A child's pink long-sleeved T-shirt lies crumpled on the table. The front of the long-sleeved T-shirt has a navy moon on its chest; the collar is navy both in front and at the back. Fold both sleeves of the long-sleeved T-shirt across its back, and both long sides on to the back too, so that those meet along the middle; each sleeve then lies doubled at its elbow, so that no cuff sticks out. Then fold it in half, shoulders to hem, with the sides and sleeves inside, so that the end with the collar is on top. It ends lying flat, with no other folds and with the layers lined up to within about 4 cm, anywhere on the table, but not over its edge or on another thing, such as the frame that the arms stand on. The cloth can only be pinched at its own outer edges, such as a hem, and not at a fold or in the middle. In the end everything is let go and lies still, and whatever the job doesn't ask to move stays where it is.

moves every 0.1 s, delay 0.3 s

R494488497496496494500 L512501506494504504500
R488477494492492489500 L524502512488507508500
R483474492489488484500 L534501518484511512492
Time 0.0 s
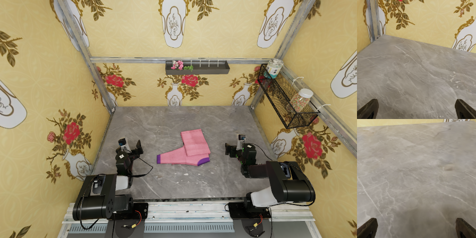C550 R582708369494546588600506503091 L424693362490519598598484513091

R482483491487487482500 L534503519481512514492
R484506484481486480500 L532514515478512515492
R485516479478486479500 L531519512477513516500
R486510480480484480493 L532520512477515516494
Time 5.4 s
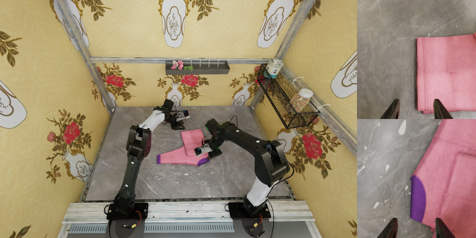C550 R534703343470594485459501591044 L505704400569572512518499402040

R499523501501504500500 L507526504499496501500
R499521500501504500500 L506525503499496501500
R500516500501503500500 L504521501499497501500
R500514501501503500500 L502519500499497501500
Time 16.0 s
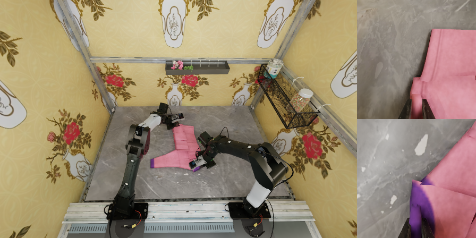C550 R527716333469594485452498587011 L496716413566571526518519403012

R502501496 L488492533515494503490
R502501496 L488492533515494503490
R503501496 L489492531514494503490
R503501494 L488492529513494503490
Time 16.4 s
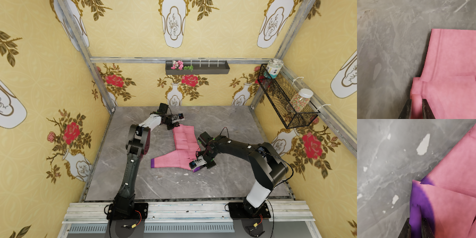C550 R527716332470594485452498587011 L496717413566570526518520404012

R504501493497500498490 L488492527512494504490
R504501493497500498490 L488492527511494504490
R504501492497500498490 L488492526511494504490
R504501492496499498490 L488492526511495504490
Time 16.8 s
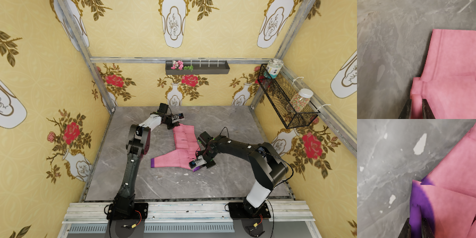C550 R527716333469594486452497588011 L496716414567569528518522404012

R504501491496499498490 L488492525511495504490
R504502491496499498490 L488492525511495503490
R504502490496499498490 L487493524511494503490
R505502490496499498490 L487492524510494503490
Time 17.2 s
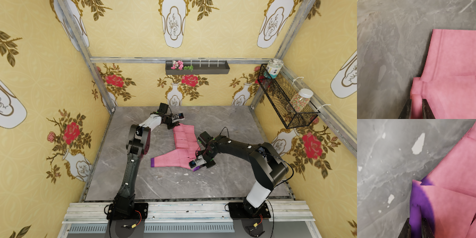C550 R526716334469594487452496588011 L496716415567569528518522404012

R505502491496499498490 L488493524510494503490
R505502490496499498490 L487493524510494503490
R505502490496499498490 L487493524510494503490
R505502490496499498490 L487493523510494503490
R505502490496499498490 L487492523510494503490
R505502490495499498490 L487492523510494503490
R505503490495499498490 L488493523510494503490
R505502490496499498490 L487493523510494503490
R500500500500500500490 L500500500500500500490
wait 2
L499500502
L499499503
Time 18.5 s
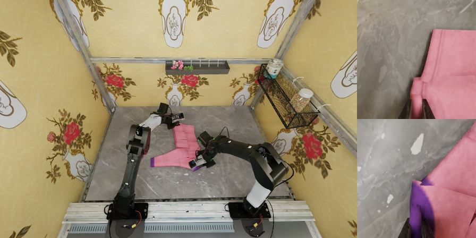C550 R526716334469594488452496588011 L497716415567569528517522404012

L499500503
L499499503
L499500503
L499500503
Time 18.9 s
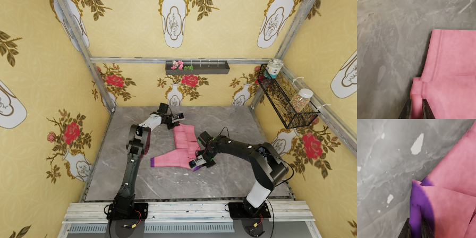C550 R526716334469594488452496588011 L497716415567569528517522404012

L499499503
L501500495498498500490
R500500499498500499490 L504500487494497499490
L506500479491496499490
R500500500497501498490 L508499472488496499490
R499500501497501499490 L509499467486496499490
R496500505498501500490 L511499465485496499490
R494500507500501501530 L510499470487497499529
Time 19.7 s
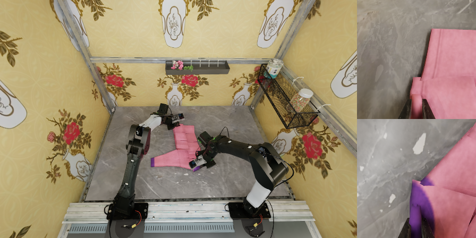C550 R527716333470594486452498588011 L497717413567569527519519404012

R492499511502501502530 L510499475490498499529
R489498515504501504522 L509499479492500499522
R485497522508501506500 L510501474490501498500
R485497523508501507500 L510501473489502498500
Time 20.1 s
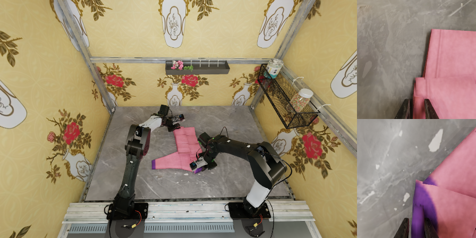C550 R530716328477594477452509587039 L497716410565571528525515404039

R486497522508501507500 L510502473489502498500
R478484520510508504500 L498485470489500500500
R470471517512515502500 L484468469489497501500
R468469514512519500500 L472462470490495501500
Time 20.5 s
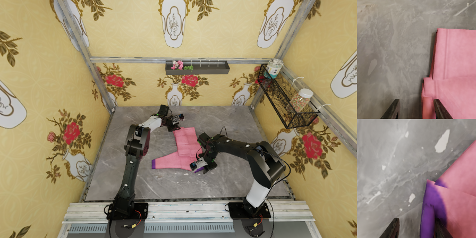C550 R529716329476594477452509587040 L496717409565571528526514405040

R472471513513521499500 L466460476493493501500
R479477514512522499500 L461469480494491501500
R481482515512522499500 L461480479493491501500
R479482516513522500500 L463486477492491501500
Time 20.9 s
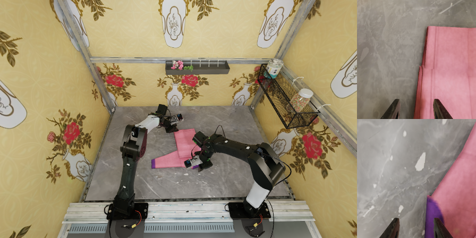C550 R521711329474595484461505592040 L491710402562575525530507405040

R476479518514521501500 L464486477493492501500
R474478519515521503500 L464484479494492501500
R473478521515521504500 L463483479495491501500
R474479520515521504500 L463484479495491501500
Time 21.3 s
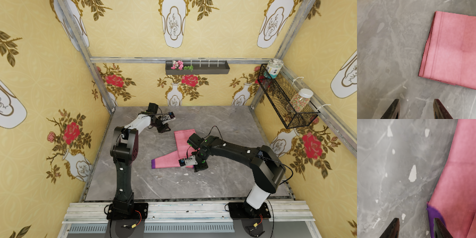C550 R516708328478597492480503598040 L475704396555579528542503409040

R473480520515522505500 L463486478495491501500
R472481519515522505500 L463487479496491501500
R473484519515522505500 L464488479496491500500
R472485520515521506500 L464488478496491500500
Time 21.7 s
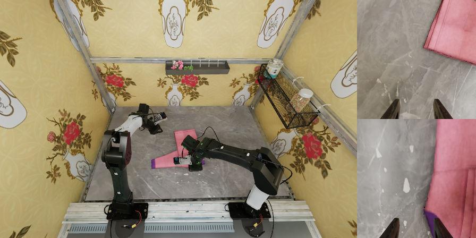C550 R510704328479598503497497600040 L462701391549581531552501414040

R471488520514522506500 L464488479496491500500
R471489520514521506500 L465488479496491500500
R470488520515521508500 L465489478496491500500
R470488519515521509500 L465490478497491500500
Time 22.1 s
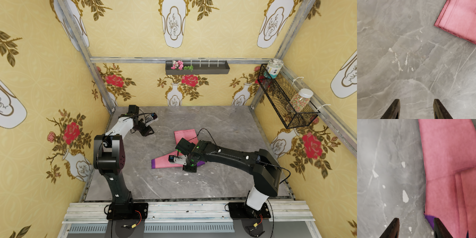C550 R504702328480597512514490599040 L448698386543584534562500421040

R471487519515521509500 L465490477497492500500
R469487520515521510500 L465491478497492500500
R468487520516522511500 L465491479498492500500
R469488519516521511500 L466492478498493500500
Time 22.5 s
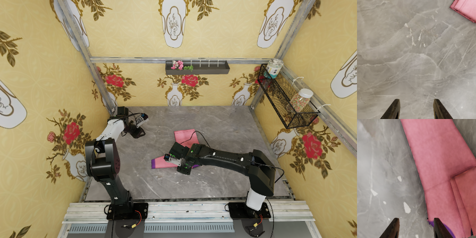C550 R498702328483596521530484594040 L434696381536586537572500430040

R469488519516521512500 L466493478498493500500
R469488519516521512500 L466493479498493500500
R468487519516521513500 L467494479499493499500
R465488519517523515500 L481495484499497499500
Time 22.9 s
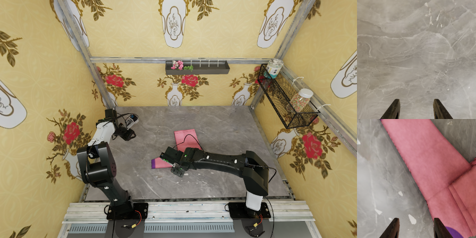C550 R492702328484594531546479587040 L420694375529587540580501440040

R462488518518525516500 L495496490
R460489518519526518500 L506496495500503498500
R459490518520527519500 L509496497500504498500
R461490518520527520500 L509496497500504498500
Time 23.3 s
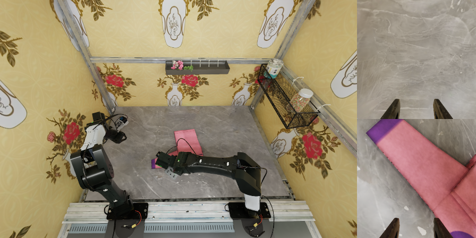C550 R486703328486591539559476577040 L409693371524588541585501448040

R461490518520527521500 L510496497500504497500
R461491517521527522500 L508496498501503497500
R462491517521526523500 L507495500501502498500
R464492516521524523500 L506496501502502498500
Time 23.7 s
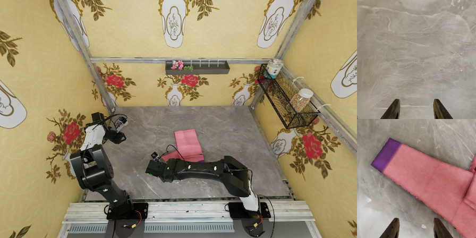C550 R475706328488584553578475558040 L409694370524588540585500447040

R468491516519522522500 L505497501
R472489516518519521500 L502499501
R480486515515514517500 L501500501
R483485514515512515500
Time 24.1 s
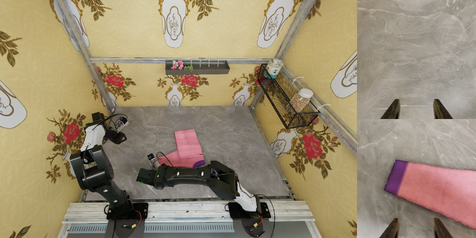C550 R466710328489576565590480538040 L411692370526588541584500446040

R483485513514511514500
R481487512514510514500
R482489510513509513500
R484490510513509512500
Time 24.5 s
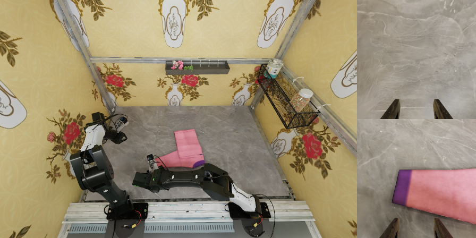C550 R462710329490570570595487528040 L411692370527587541584500445040

R483489510513508512500
R485488510513508512500
R488487510512506510500
R490485510511505509500
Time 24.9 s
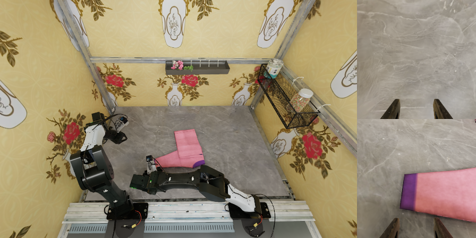C550 R459712329490567573597491522040 L411692370527587541584499445040

R490484510510504508500
R490484510510504508500
R491484509510504508500
R493487508509503506500
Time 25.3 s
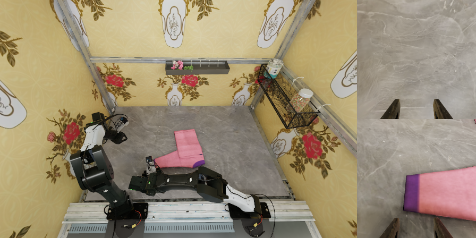C550 R459713329490566575598493519040 L411692370527587541584500445040

R495490506507502505500
R497494505505502503500
R499497503503501501500
hold
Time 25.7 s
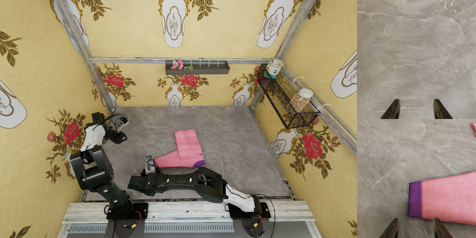C550 R457710331489561578598496517040 L411692370527587541584500445040

hold
hold
hold
R498508507
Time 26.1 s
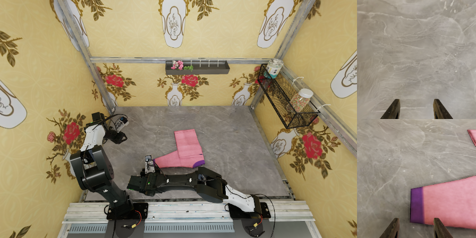C550 R456709332488558581599498516040 L411692370527587541584500445040

R496514513
R494518517
R494517517
R495512518
R495507516498500501500
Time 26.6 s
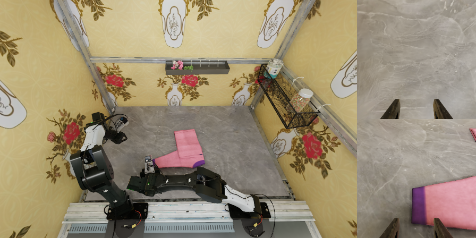C550 R455712333488557581599497516040 L411692370527587541584500445040

R495504512
R496506508
R498509504
R498512503
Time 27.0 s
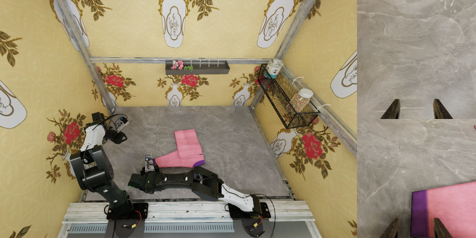C550 R454715337489557582599497515040 L411692370527587541584500445040

R499512503
R500511503497499499495
R500508503497499499495
R501507503497499499492
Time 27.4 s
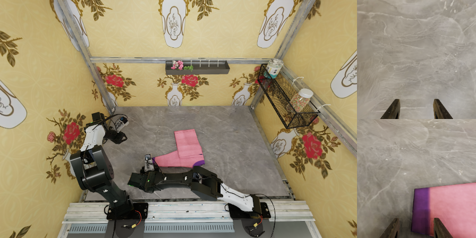C550 R453717338489556582599498515040 L411692370527587541584500445040

R500506503497499499494
R500506503498499500492
R500505502498499500495
R500504501498499500490
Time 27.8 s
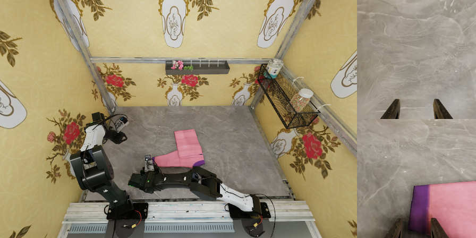C550 R453718338489557582599498515031 L411692370527587541584500445040

R501504500498499499492
R501505499
R502504500
R502504500
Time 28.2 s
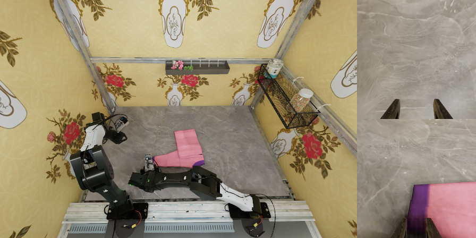C550 R453718338489557581599499515021 L411692370527587541584500445040

R502504500
R502504499499500499482
R502503499499500499482
R503503499499500498489
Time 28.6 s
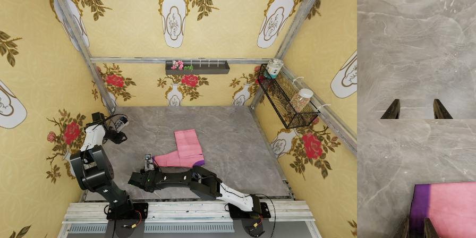C550 R453718339488558581599499515019 L411692370527587541584500445040

R503503499499500498489
R502503499500500499489
R502503499
R502503499
R502502499
R502502499
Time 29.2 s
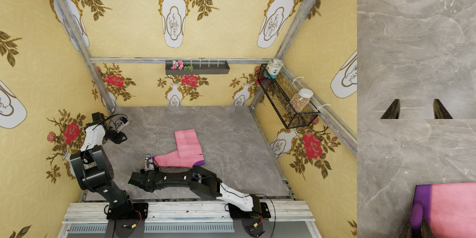C550 R453718339488558581599499515012 L411692370527587541584500445040

R502502499
R502502499
R501502498
R500502498
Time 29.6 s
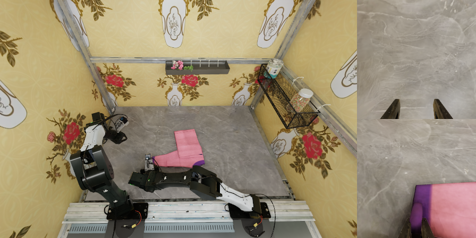C550 R453718339488557581599500515012 L411692370527587541584500445040

R500502498
R500502498
R500501498
R500501498
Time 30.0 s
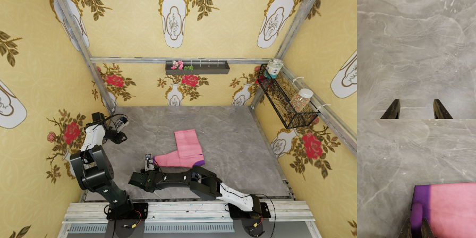C550 R453718339489556582599499515012 L411692370527587541584500445040

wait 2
R503478499498500500490
R506456500498500502490
R509434501498499505490
R508414504501500509490
R503420509505502511490
R504413512507503515490
R507413513507503515490
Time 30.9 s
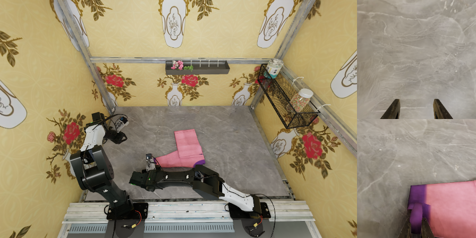C550 R458713336490565576598494518012 L411692370527587541584500445040

R505427512507503514490
R508418514507504517490
R511413515507505519490
R509427513506505516490
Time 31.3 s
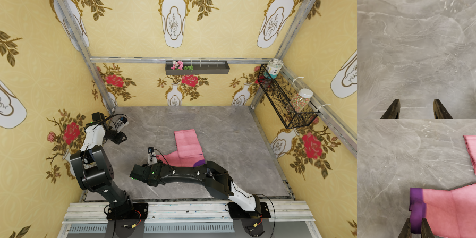C550 R460699337487565575598500518012 L411692370527587541584500445040

R511419518507508521490
R513414522506510526490
R508424520507510524490
R514413523507511527490
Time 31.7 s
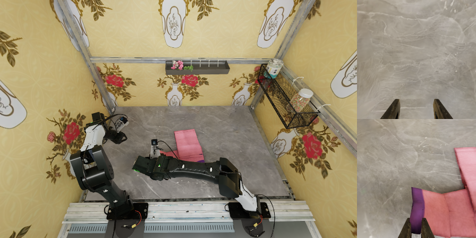C550 R465683338483564574598508516012 L411692370527587541584500445040

R508426517508509523490
R515420518507510524490
R511430516508509521490
R525425516508509519490
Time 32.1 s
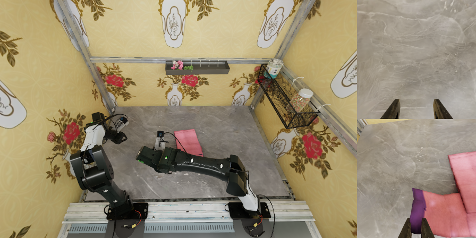C550 R469672343480564575598520509011 L411692370527587541584500445040

R539420514509508517490
R534428512509507515490
R537435511509507513490
R536446510509506511490
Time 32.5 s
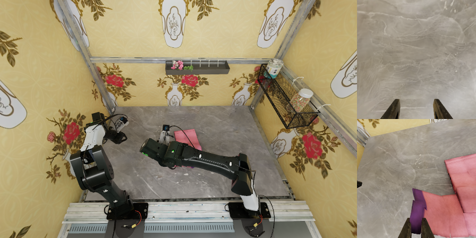C550 R475662345479563575596527505011 L411692370527587541584500445040

R540454509508506509490
R531456509508505509490
R532452509509505511490
R535453508510505512490
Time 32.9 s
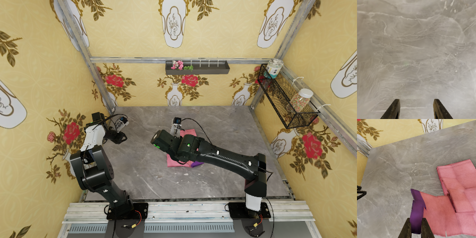C550 R486653346479562576595530501011 L411692370527587541584500445040

R543455508510506512490
R532454509510505513490
R531452509511505516490
R533456509511505517490
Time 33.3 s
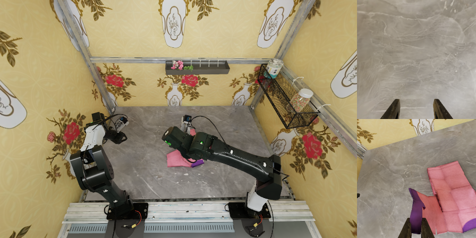C550 R498650346481563575595531499011 L411692370527587541584500445040

R541459508510506517490
R530456509511505516490
R529455508512505517490
R531461508512504516490
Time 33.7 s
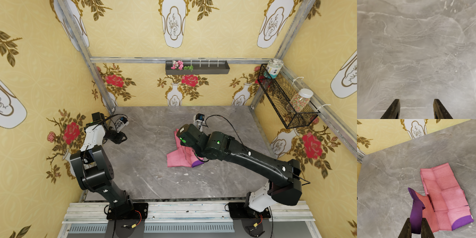C550 R510647346479562575593536496011 L411692370527587541584500445040

R540465508511505515490
R529461508512504515490
R528461507513503515490
R530467507512502514490
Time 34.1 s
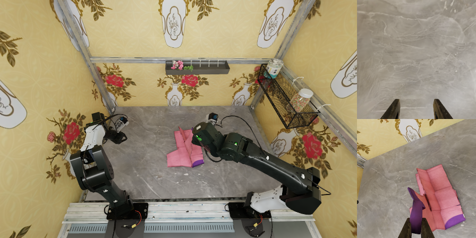C550 R519646346477561576591541494011 L411692370527587541584500445040

R540472507512503514490
R529466507513502513490
R527466506514501513490
R528469507514501513490
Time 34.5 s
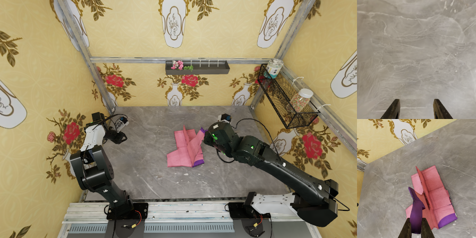C550 R531646346475560576588547492011 L411692370527587541584500445040

R537475507513502512490
R527469506514501511490
R524468506515501510490
R526473507515501508490
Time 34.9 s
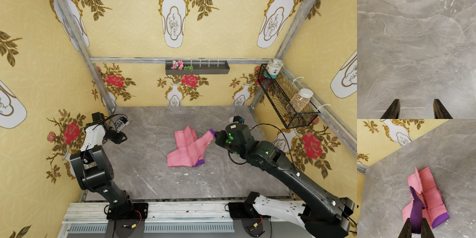C550 R545649346473560576584552489011 L411692370527587541584500445040

R536479507514503506490
R527473507515502505490
R523474506516501503490
R525481507516502501490
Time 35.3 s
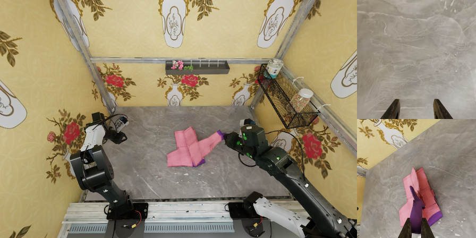C550 R556652345472559576581557485011 L411692370527587541584500445040

R534488507516504500490
R526480508517504499490
R524478509518503498490
R525481510518502496490
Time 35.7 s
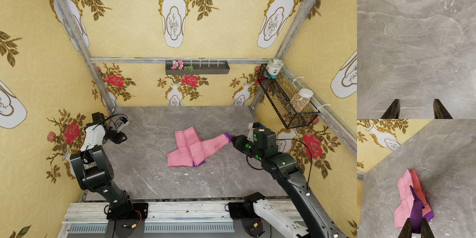C550 R565657344474560576579558481011 L411692370527587541584500445040

R535489510517505495490
R526483510516504494490
R523483511517502492490
R525486512517503489490
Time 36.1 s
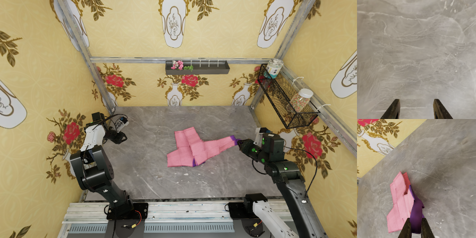C550 R573662343477559577578559479011 L411692370527587541584500445040

R534495511516505488490
R528487511516505488490
R526487513516503488490
R527489513517502488490
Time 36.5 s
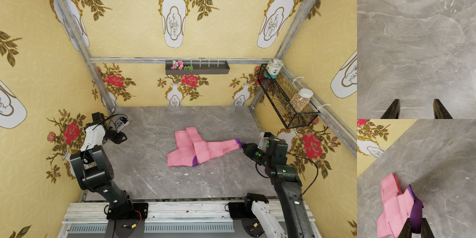C550 R580669342481560578578557475011 L411692370527587541584500445040

R532498513516503488490
R527491513516502488490
R522490514517498490490
R523491516518495492490
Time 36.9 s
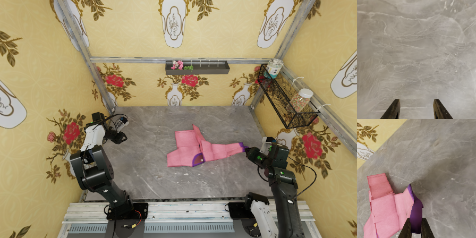C550 R588680341487562578579554470011 L411692370527587541584500445040

R528502515517494494490
R521494515516493493490
R518495516517491491490
R519496516518489488490
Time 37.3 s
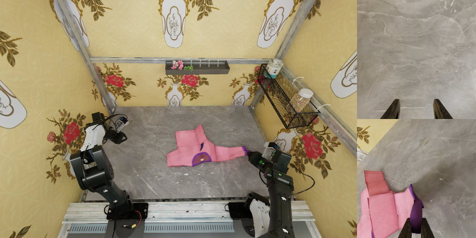C550 R593687341486560579577557471011 L411692370527587541584500445040

R522504515517490488490
R522499515515492487490
R520495516515492484490
R521491516516492481490
